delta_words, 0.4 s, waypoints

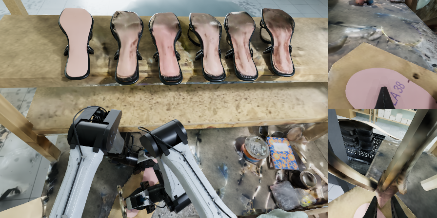R -86 743 98, -91 34 -23, -31 -19 93, 22. L 14 796 255, 89 45 -8, -4 -8 -100, 0. Camera 815, 5 82 57, 100 -7 0

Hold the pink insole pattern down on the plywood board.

R right 8 up 2 away 16 tipaway 1 cw 3 close 22 L left 8 down 23 near 16 tipnear 3 tipleft 4
